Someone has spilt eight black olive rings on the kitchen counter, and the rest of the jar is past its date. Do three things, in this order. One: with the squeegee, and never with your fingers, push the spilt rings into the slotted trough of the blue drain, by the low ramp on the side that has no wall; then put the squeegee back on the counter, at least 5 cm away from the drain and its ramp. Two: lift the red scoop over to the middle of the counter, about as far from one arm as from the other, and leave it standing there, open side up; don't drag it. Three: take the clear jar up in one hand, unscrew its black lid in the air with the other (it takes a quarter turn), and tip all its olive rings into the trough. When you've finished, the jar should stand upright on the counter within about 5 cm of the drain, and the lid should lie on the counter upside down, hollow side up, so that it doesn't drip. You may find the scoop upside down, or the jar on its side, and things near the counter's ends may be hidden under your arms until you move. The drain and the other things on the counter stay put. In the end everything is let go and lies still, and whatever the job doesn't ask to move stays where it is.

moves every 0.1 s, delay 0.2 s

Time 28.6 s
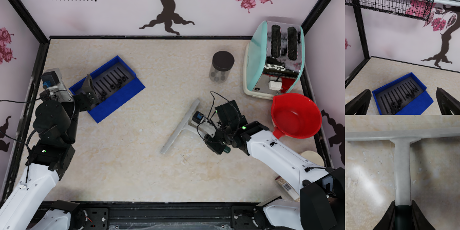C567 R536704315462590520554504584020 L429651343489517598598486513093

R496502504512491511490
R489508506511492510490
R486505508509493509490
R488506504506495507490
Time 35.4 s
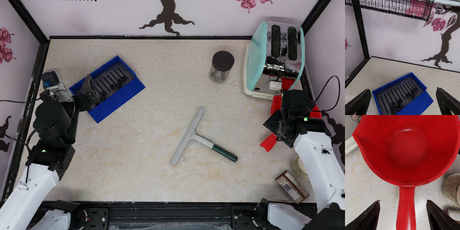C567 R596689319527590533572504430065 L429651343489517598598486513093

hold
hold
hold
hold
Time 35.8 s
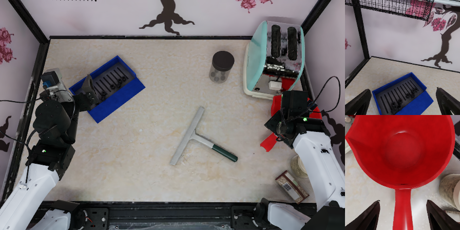C567 R597690319530590532570502429065 L429651343489517598598486513093

R498508502502500501500
R497515505504500501500
R496522505504500501500
R496523506504500500500
R496523505503500500500
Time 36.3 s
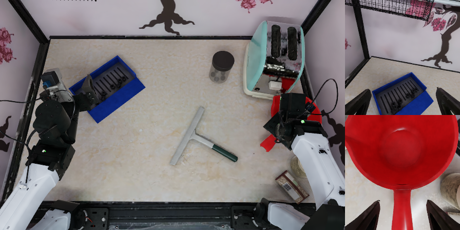C567 R597693318530590532569502428065 L429651343489517598598486513093

R496524503501499500500
R497519502
R498515501500499500500
R498506503
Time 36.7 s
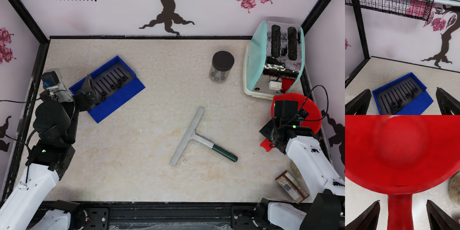C567 R597703317530590530569501427065 L429651343489517598598486513093

R498501505
R498499504
R498499503
R497499502
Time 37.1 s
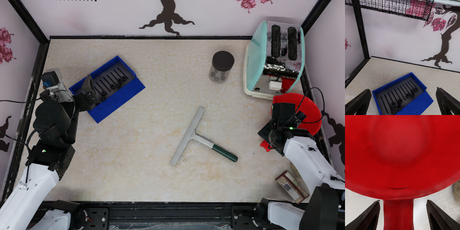C567 R597706316530590530569501427065 L429651343489517598598486513093

R497499501
R498499501500499500460
R499499501500500500460
R499499501500500500460
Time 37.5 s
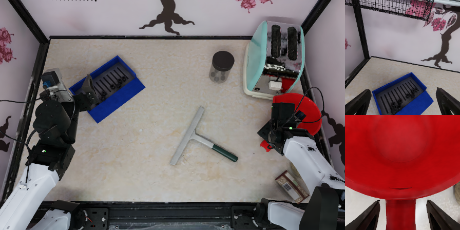C567 R596705317530590531569501428059 L429651343489517598598486513093

R499499501500500500467
R500499500500500500468
R500499500500500501468
hold
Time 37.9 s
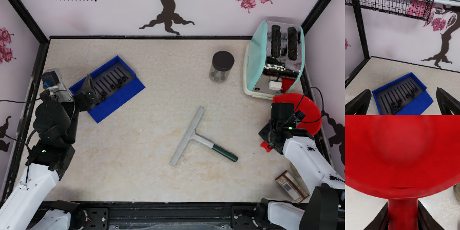C567 R596705317530590531569501428033 L429651343489517598598486513093

R500491487506501500490
R500484473511502499490
R495475459515503498490
R492470455516504498490
R475468468510497498490
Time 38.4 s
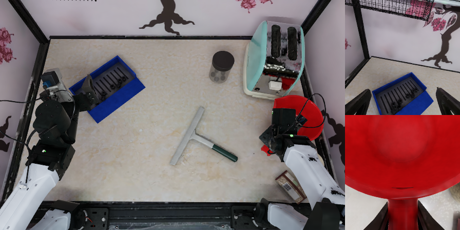C567 R596703312531588536569505428033 L429651343489517598598486513093

R461470478504491498490
R446473491499485499490
R440470500498483499490
R432472509498482499490
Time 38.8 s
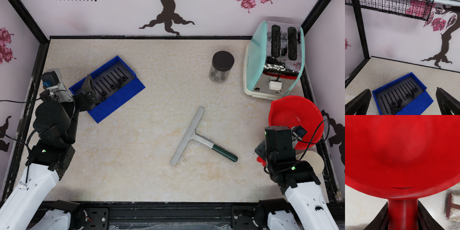C567 R584693304526582551576514437033 L429651343489517598598486513093

R424477515496480498490
R421485520496482498490
R421490523496483498490
R423494523497485498490
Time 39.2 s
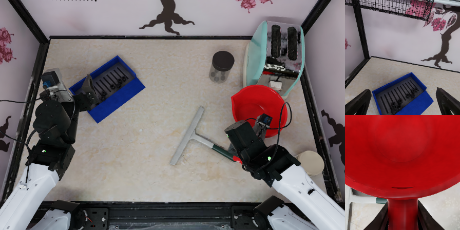C567 R558686307513586550591509460033 L429651343489517598598486513093

R421496524497486498490
R418499523497487499490
R418501522496487499490
R419501521497488501490
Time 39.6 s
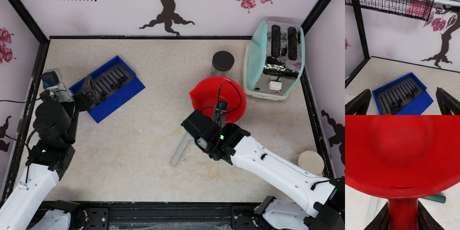C567 R532686315508588546597502478033 L429651343489517598598486513093

R421501520498489503490
R436507516500491503490
R451513512500493503490
R471523507500495502490
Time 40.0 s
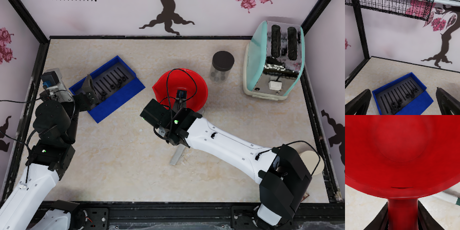C567 R505688323502589545599504489033 L429651343489517598598486513093

R481528506500497502490
R490531503500497501490
R497535499499497500490
R501533497498497498490
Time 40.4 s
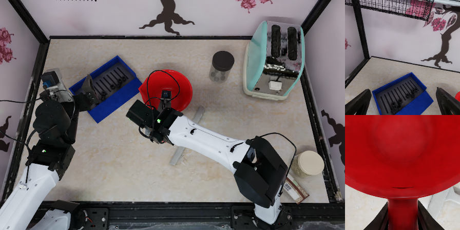C567 R496695325500589545600504492033 L429651343489517598598486513093

R500527497498498498490
R498515499
R497508500
R498504499
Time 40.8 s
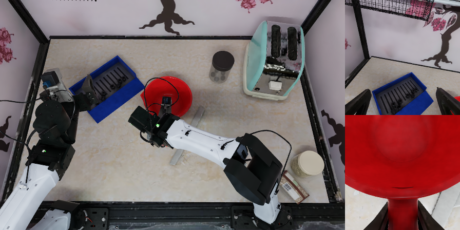C567 R497704324502590543600502493033 L429651343489517598598486513093

R498504499
R499504498
R499505499
R500505498
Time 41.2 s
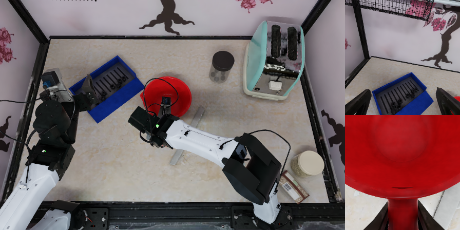C567 R496704325501590543600502493033 L429651343489517598598486513093

R500504499
R500502499
hold
hold
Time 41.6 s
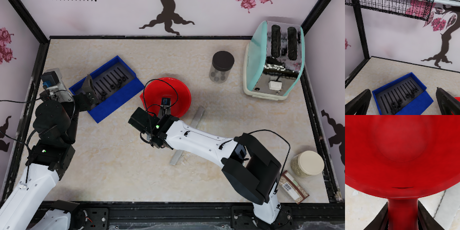C567 R496705324501590543600502494033 L429651343489517598598486513093

hold
hold
R500500500500500500533
R500500500500500500533
R500500500500500500529
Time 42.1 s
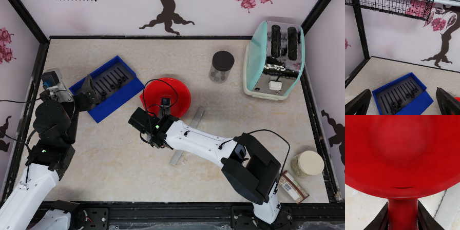C567 R496705324501590543600502494033 L429651343489517598598486513093

R501500500500500500510
hold
hold
hold
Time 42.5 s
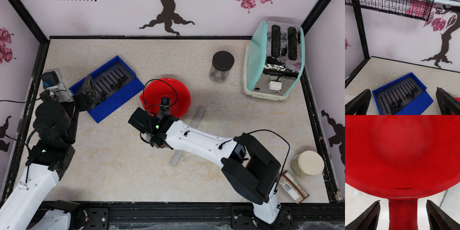C567 R496705324500590543600502494064 L429651343489517598598486513093

R504488492502499502500
R506475484504497504500
R511453482509497505529
R510429488515498509529
R521429520520506506518
R536442547521515500500
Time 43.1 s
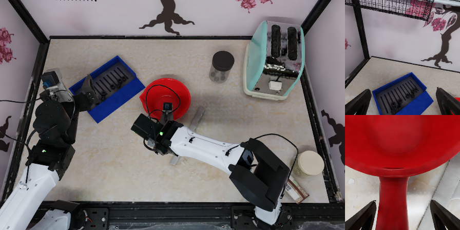C567 R498701319498589545600504498083 L429651343489517598598486513093

R548459567520522493500
R554463577520525491500
R554463577520525489500
R556466573519524488500
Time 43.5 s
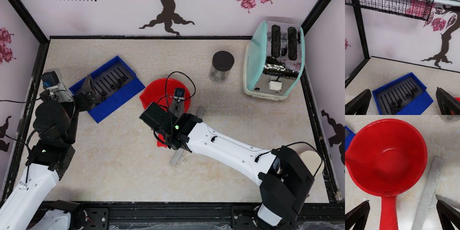C567 R507685331502580560599508486092 L429651343489517598598486513093

R557467570518524487500
R559468568517524487500
R553467570517522490500
R548468570517520493500
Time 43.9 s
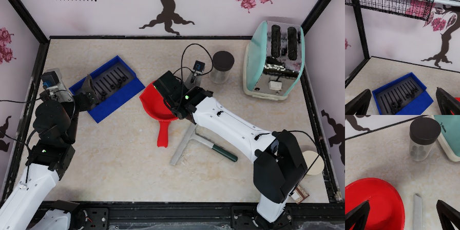C567 R523677353525568569593503463092 L429651343489517598598486513093

R541483561514515495500
R536497551511511496500
R529511536506507496500
R524515528504505497500
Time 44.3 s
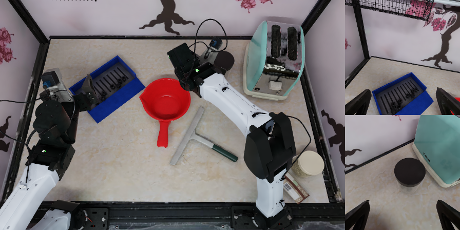C567 R537673374543557570584503446092 L429651343489517598598486513093

R517510521504503498500
R514506515503503498500
R510503509503502499500
R507501506502502499500
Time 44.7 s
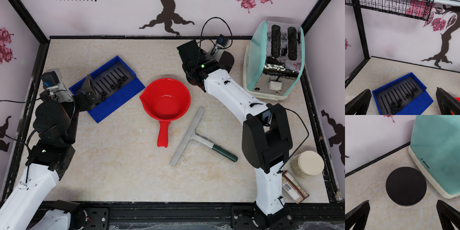C567 R544679381547555569582501443092 L429651343489517598598486513093

R505500505
R505498504
R505498504
R505498504
